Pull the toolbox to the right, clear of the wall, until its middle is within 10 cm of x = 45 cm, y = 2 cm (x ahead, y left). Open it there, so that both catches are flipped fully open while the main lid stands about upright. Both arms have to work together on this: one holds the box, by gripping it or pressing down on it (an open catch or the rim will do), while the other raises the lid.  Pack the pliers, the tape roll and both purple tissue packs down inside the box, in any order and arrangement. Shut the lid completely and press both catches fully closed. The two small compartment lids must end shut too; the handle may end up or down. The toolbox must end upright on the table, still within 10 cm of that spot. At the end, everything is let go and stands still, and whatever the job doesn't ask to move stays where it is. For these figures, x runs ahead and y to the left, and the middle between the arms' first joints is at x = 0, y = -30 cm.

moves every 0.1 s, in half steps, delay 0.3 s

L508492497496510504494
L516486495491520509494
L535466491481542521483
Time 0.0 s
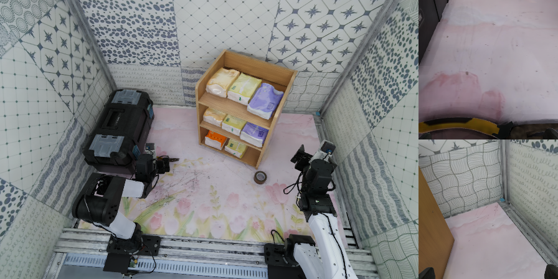C555 R600677361539524589590509458091 L441728385505551586600494497091

L551444490474562530486
L549448487466576536484
L540474475457584543491
L516516465447586546492
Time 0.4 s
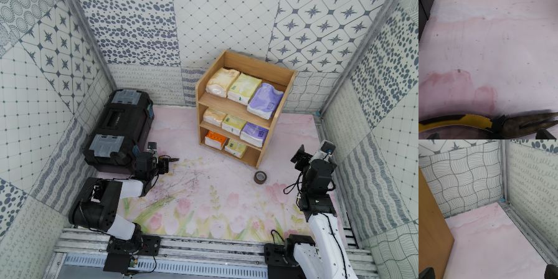C555 R600677361539524589590509458091 L445723385514556582599500483072

L501538462443590548500
L489546463441592546495
L489542461443594544500
L489530461447596542500
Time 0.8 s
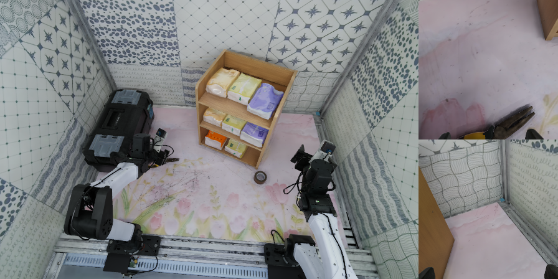C555 R600677361539524589590509458091 L449716388527572564584515448060

L487524457447596540500
L485522455450588536495
L481520453452578533495
L480516449460560527500
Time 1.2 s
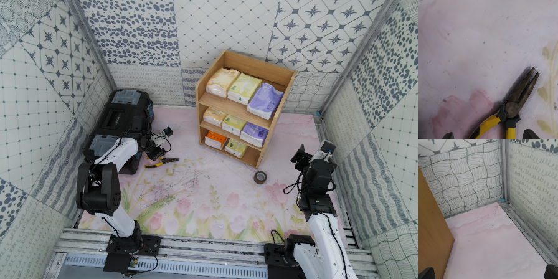C555 R600677361539524589590509458091 L446720389528590533550516415057

L485512453467544520500
L489508457475528512500
L494504466480516507500
L498504474486510503500
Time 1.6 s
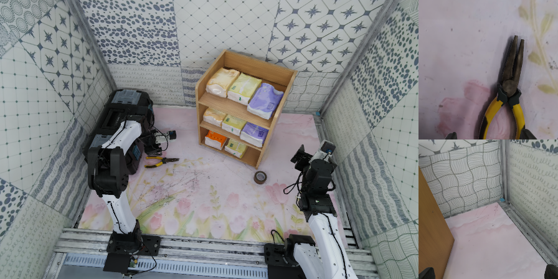C555 R600677361539524589590509458091 L444722388521597511520507402052

L501504480488506501500
L501502482490504501500
L501502484490502501500
L501502486490502501500
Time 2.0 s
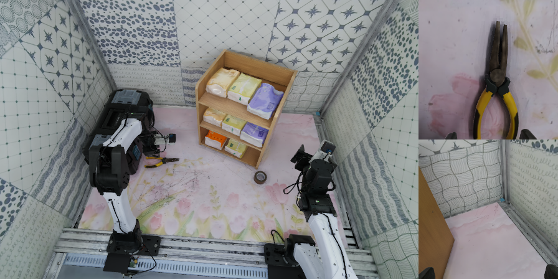C555 R600677361539524589590509458091 L443722385519598506514503401052

L503502486492502501500
L503502486492502501500
L503504486492502501500
L503504486492502501500
L503504486492502501500
L503502486492502499500
L503502486492502499500
L503502488492502499500
L503502488492502499500
L503502490492502499500
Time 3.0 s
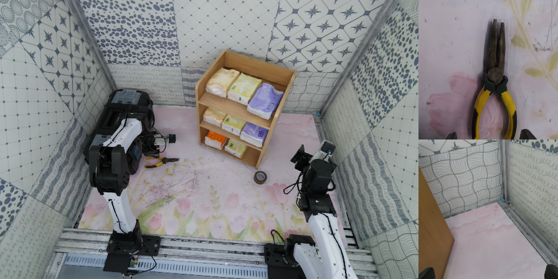C555 R600677361539524589590509458091 L442722385518598505513503401052

L503502490494502498500
L503502492494502498500
L503502492
L503502492
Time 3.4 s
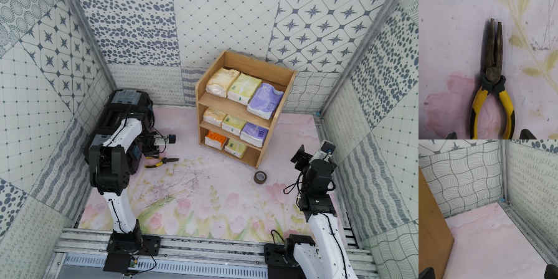C555 R600677361539524589590509458091 L442722384518598504513502401052

L503502492
L503502492
L503500492
L504500494
L504498496
L504498498
L504498498
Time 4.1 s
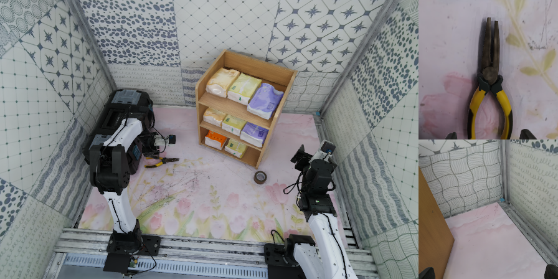C555 R600677361539524589590509458091 L442722384518598502512500401052

L504498500
L510518499
L516538501
L524564500500500498504
L528582500
L524574502
L517556509
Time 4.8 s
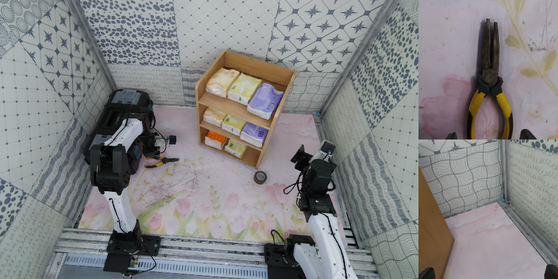C555 R600677361539524589590509458091 L443724384518598502511500401053

L513540511506496498500
L511538509504496500500
L508534501
L506528496
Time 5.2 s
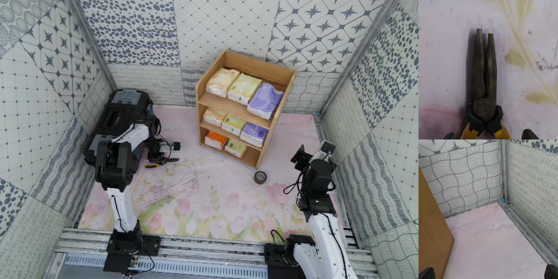C555 R600677361539524589590509458091 L446735383518598501510499401056

L501522492498496500500
L501516492
L502514494496496500486
L499514492496496500486
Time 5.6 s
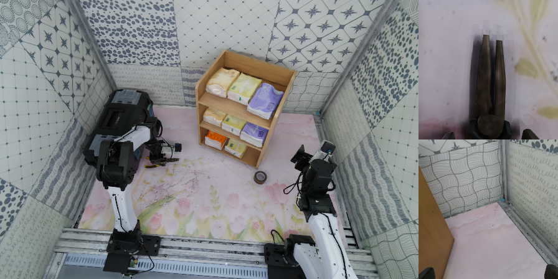C555 R600677361539524589590509458091 L447738384518598501510499401056

L499512492496496500493
L502510494
L502508494
L502508494
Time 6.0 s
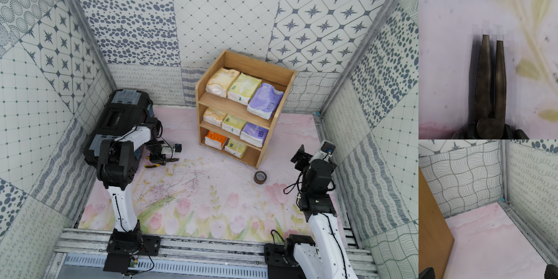C555 R600677361539524589590509458091 L447739384518598501510499401042

L500508494498496500485
L500508494498496500485
L500508494498496500492
L500508496498496500492
L500508496500496500492
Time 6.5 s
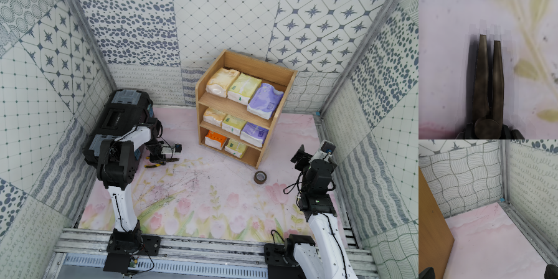C555 R600677361539524589590509458091 L447739383518598500511498401036

L500508496500496500478
L500508496
L500508496
L500508496
L500508494
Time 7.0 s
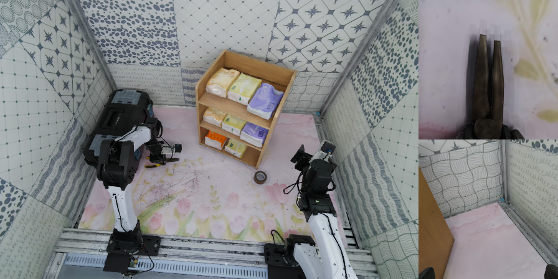C555 R600677361539524589590509458091 L447739383518598500511498401036

L500508494
L500508494
L500508494
L500508494
L500508494
L500508494
L500508494
L500508494
L506484496498498500490
L512460499500500500490
L530434502502496500490
L548408503502490500490
L551412516504464500490
L544424523506438500490
L532442528506414502490
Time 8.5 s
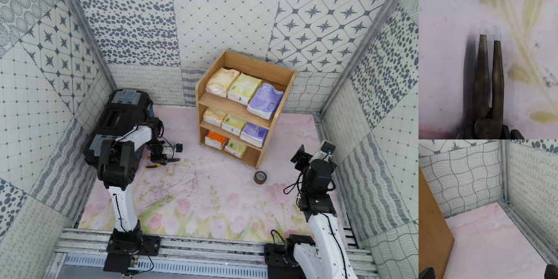C555 R600677361539524589590509458091 L450737383518598498511496401036

L526452532506400502490
L529452544510392501490
L532452554514390501490
L532452560516390501490
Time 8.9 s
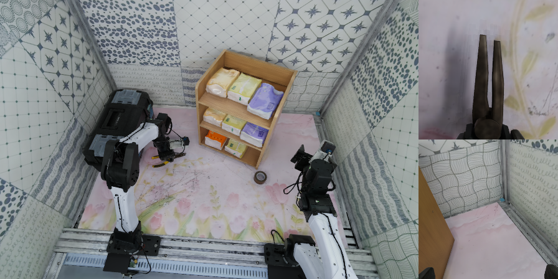C555 R600677361539524589590509458091 L457733384516599500542494409036

L532458560516390501490
L526474552514402501490
L519492545510414501490
L509508535508438501490
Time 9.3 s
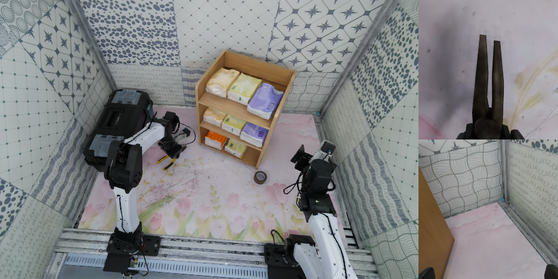C555 R600677361539524589590509458091 L463729389511599509580497440036

L502516532510456501490
L502518532512474501490
L502522528512484501490
L501532520510492501490
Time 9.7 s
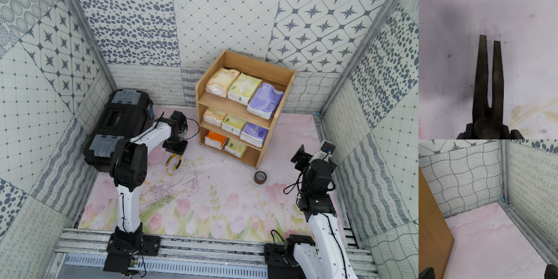C555 R600677361539524589590509458091 L465733392506599511595498470036

L499536516508496501490
L499528512506498504490
L499516510506498504490
L499510510506498504480
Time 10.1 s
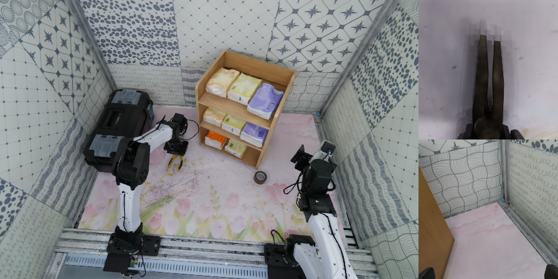C555 R600677361539524589590509458091 L465739393505599512597498476036

L499510510506498504480
L499510512506498504480
L499510510506498504490
L499510510506498504490
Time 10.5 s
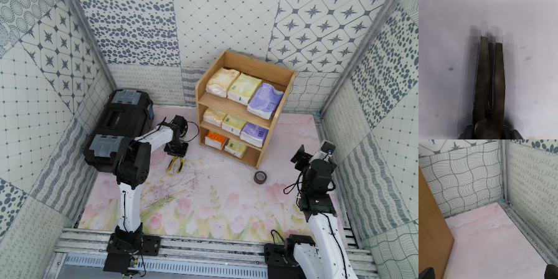C555 R600677361539524589590509458091 L465739393505599513597498476035

L499510510506498504490
L499510510506498504490
L499510512506498504490
L499506514506498502508
L501502516508498501500
L501498518510498501516
L501494520510498501515
L501472518508498501509
L499450514506498504500
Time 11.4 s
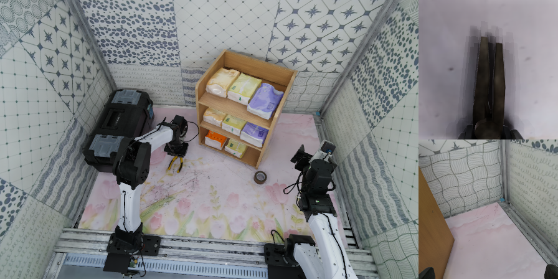C555 R600677361539524589590509458091 L465739393506599513597498476040

L499398512506498504500
L499354512508500501500
L481326509514498501500
L460316503518496501500
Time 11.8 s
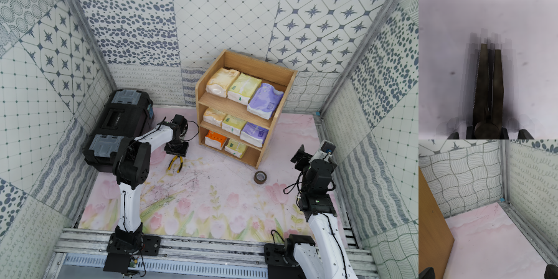C555 R600677361539524589590509458091 L466736394506599514597498476049

L420332498528492500500
L386350500536488499500
L358366506542486499500
L357372514548486499500
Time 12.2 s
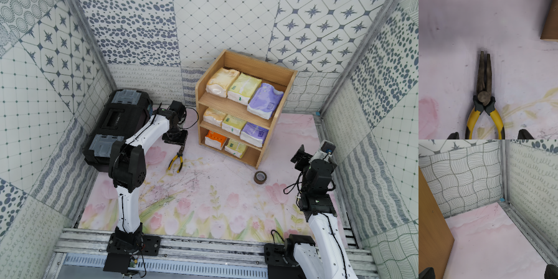C555 R600677361539524589590509458091 L465712397508597522597497477049

L365380524552490498500
L370386529552494498500
L368404535544498499508
L365420542536500499508
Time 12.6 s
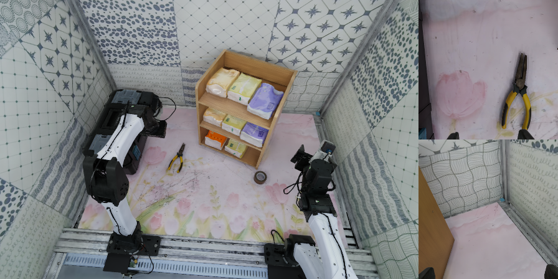C555 R600677361539524589590509458091 L441694397506591541599499488049

L359444546524506502514
L355454554518508503510
L353476554510512503515
L355496544502514502510
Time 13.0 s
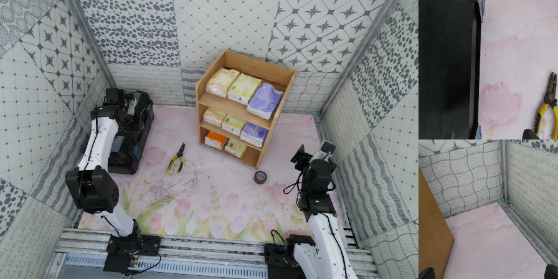C555 R600677361539524589590509458091 L417684400504584554600498495061

L370498533498514502512
L386494528498514502507
L425490515500514502507
L452492505500512500500
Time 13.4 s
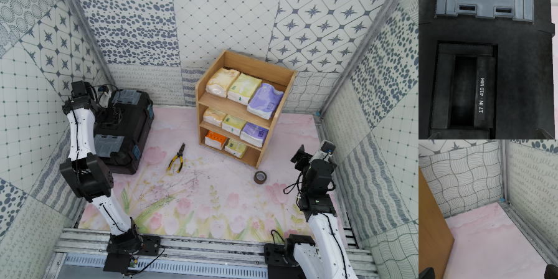C555 R600677361539524589590509458091 L391684409503583555600499496079

L484494495500510500500
L494490496502508500500
L498488498502506502500
L496488500
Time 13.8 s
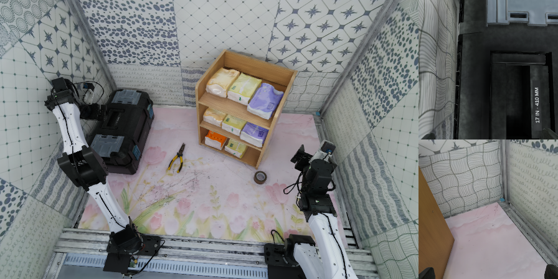C555 R600677361539524589590509458091 L380684412505584554600499492085

L494486502504502502500
L492488505
L492488505506502502500
L492488505506502502500
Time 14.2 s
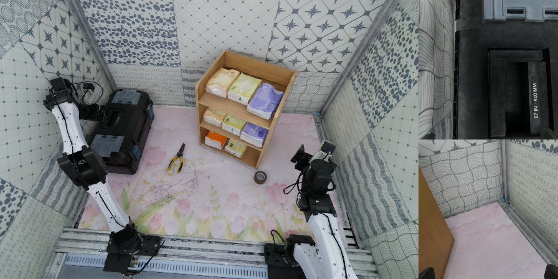C555 R600677361539524589590509458091 L381684411506585553600498491085

L492490505506502502500
L492490505506502502500
L492490505506502504500
L492490505506502504500
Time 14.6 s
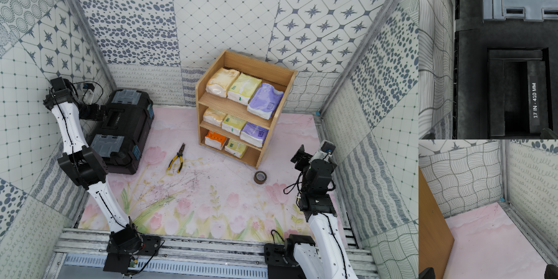C555 R600677361539524589590509458091 L381684411507585553600498491085

L492490505506502504500
L490486505506502504500
L490484505506502504500
L490486505506502504500
L492484505506502504500
L490484505506500504500
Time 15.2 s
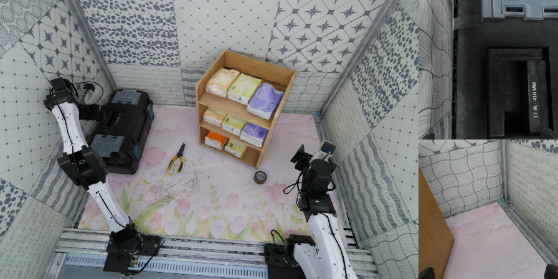C555 R600677361539524589590509458091 L381685411507585552600498490085

L492484505506500504500
L490486505506500504500
L492486505506500502500
L490486505506500502500
L492486505506500504500
L490486505506500504500
L490486505506500504500
R490502495495490492494 L489502515
R479504487491480485494 L488518527502500504500
R456508473482458465483 L485544541
R437514460473440452486 L484566553498498502500
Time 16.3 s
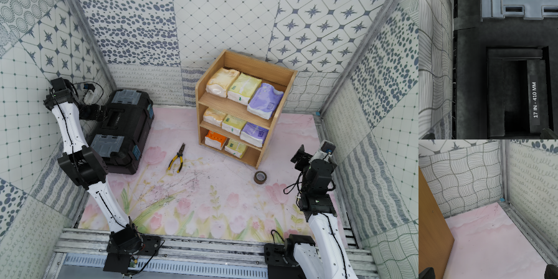C555 R600677361539524589590509458089 L381685411507585553599498490085

R425526453464426440480 L483564547
R412538452457418435486 L491554539
R397538457461412431483 L494536530504498506500
R385534460467410430490 L496530526504498506500
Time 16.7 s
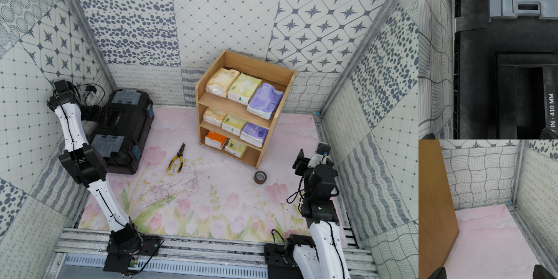C555 R594675356523524594597489479066 L379694416508586550599497490085

R367530467479408429491 L495522520504498506486
R352528476491408428500 L499520514500496504486
R341526487503408430500 L501514508498496504480
R342524499511414431500 L500510506498496504487
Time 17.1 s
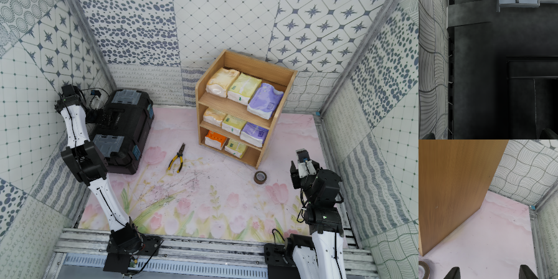C555 R579680351495537593588458522048 L379701418508587549599497490080

R348526509517420431500 L500514502496498502481
R351520517525422434500 L498516500496496502487
R353506522532422438500 L524518492492502497486
R349490525536420443500 L549522487487506491486
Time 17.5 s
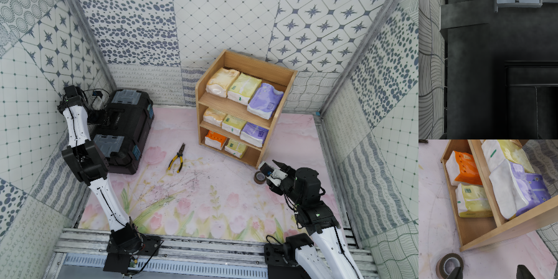C555 R550686349461545580547435560046 L380702419508587549599497490060

R344484527539420449500 L572522465487508491490
R341492525537422455500 L594522445487508491490
R340500527534428466500 L615520430487510491490
R336506528528432474500 L629520419483514489490
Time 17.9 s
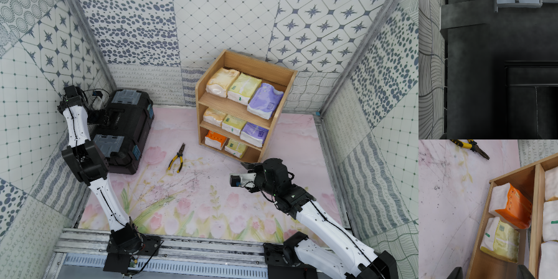C555 R525694351446556563496424565046 L380702419507586551600497491060

R332512530523438482500 L632520416481516489490
R330516530519440489500 L632520415481516487490
R330518530518442493500 L615520424483516487490
R330522528516444495500 L599520431483514487490
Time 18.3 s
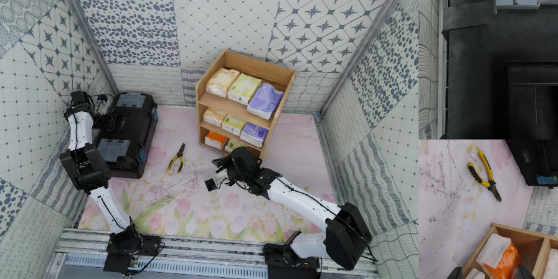C555 R500698356438561548461422549046 L390702411505585552600499492060

R345522521514448495500 L551512458487508493490
R500500500500500500500 L500500500500500500490
R500500500500500500500 L500500500
R516494495
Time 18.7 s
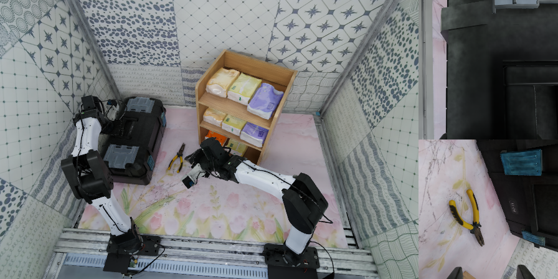C555 R472703364429561536447421531046 L398702406506586551599499489060

R481474515504500506500
R491492509
R498508502
R498508502
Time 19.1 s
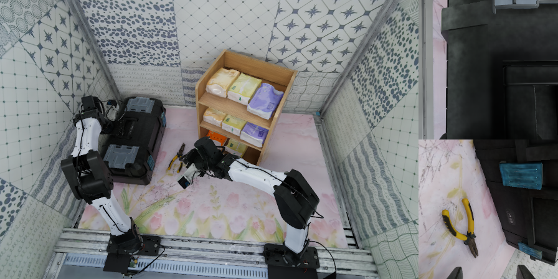C555 R473702363429560536448420531046 L398702406506585552599499490060

R498508502
R478512506498494498500 L529514488491506493490
R461514511500486496500 L556528476483512485490
R439516512502476496500 L562528472483510485490
R426520507500468494500 L568528469483508485490
R434522497499468492500 L572528469483504485490
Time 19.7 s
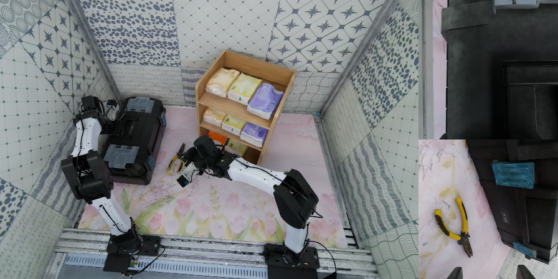C555 R471702364429560536448420530046 L398702406506585552599499490060

R443522488497470492500 L574528467483502485490
R468522478495478492500 L542522475487498493490
R482520477494484494500 L509516483492494499490
R492518478494488494500 L505516486494496498490
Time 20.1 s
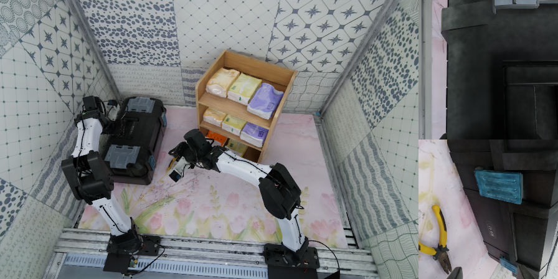C555 R460703370425560530444420521046 L400702405505586552600500492060

R495516482494492496500 L507518483492496499490
R495516484494492496500 L507518483492496499490
R493516484494494496500 L507518483492496499490
R493516484494494496500 L507518483492496499490
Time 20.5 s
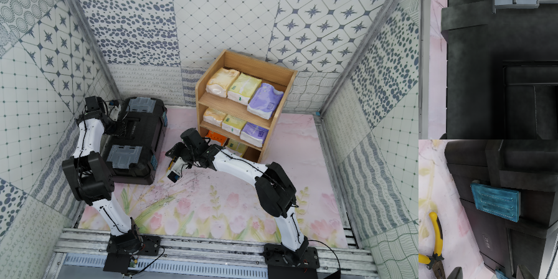C555 R459703369425560527442420518046 L401702405504586551600500492060

R495516484494494496500 L509518483492496497490
R495516484494494496500 L509518483492498497490
R495516486494494496500 L509518483492498497490
R495516484494494496500 L507518483492496499490
R495516484494494496500 L507518483492496499490
R495514486494494496500 L507520483492496499490
R495516486494494496500 L509518483492496499490
R493516484494494496500 L509518483492498497490
R493514486494494496500 L509518483492498497490
R493514486494494496500 L509518483492498497490
R493514486494494496500 L507520483492496499490
R493516484494494496500 L507518483492496499490
R495516486494494496500 L507518483492496499490
R495514486496494498500 L509518483492498497490
R495510488496494498500 L509518483492498497490
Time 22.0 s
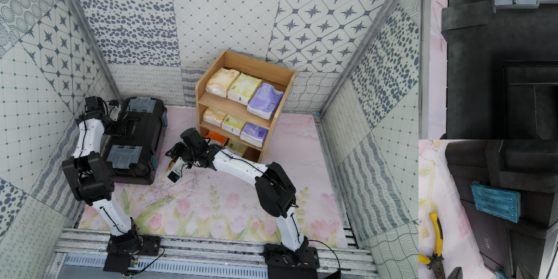C555 R459703368425561527442421518046 L401702405504586552600500492060

R495510490496496498500 L507518483492496499490
R495510490496496498500 L507518483492496499490
R495510490 L507518483492498499490
R495510490 L509518483492498497490
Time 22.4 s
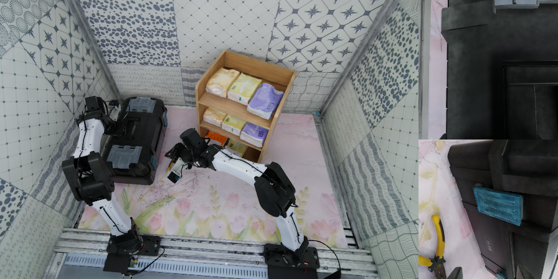C555 R458704368425561525441421519046 L401702405504586552600500492060

R495510490 L509518483492498499490
R479510491 L507518483492496499490
R463512493 L507518483492496499490
R444510496 L507518483492496499490
R436512499 L509518483492498497490
R438510502 L509518483492498497490
R446512504 L509518483492498499490
R462510503496506498500 L507518483492496499490
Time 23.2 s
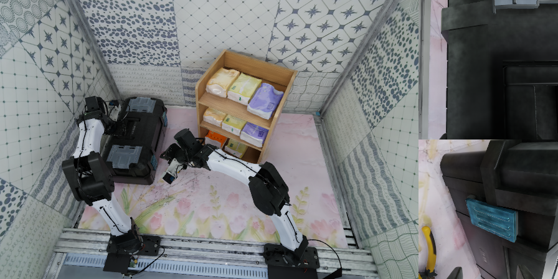C555 R450705367424561522441421516046 L401702405504586552600500492060

R472508502498506498500 L507518483492496499490
R478506502 L507518483492496499490
R474502500498504500500 L509518483492498497490
R478520498498502500500 L509518483492498497490
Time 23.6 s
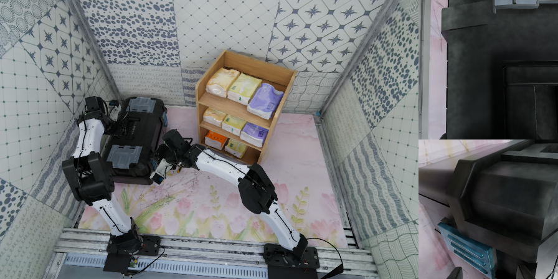C555 R441706367423561521442420516046 L401702405504585552600500492060

R480540495498502500500 L509518483492496499490
R482558495498502498500 L509518483492496499490
R485572493 L507518483490496499490
R505622480489502483500 L509518483490498497490
